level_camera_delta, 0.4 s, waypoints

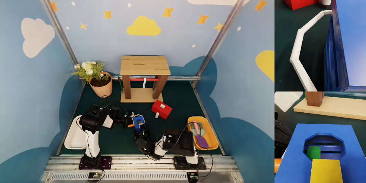R 41 835 331, -24 27 93, 97 1 25, 74. L -13 872 404, 88 42 20, 24 -6 -97, 0. Camera 884, 2 77 64, 100 -2 0

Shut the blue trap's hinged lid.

R499500499500500500483 L508463511503497499500
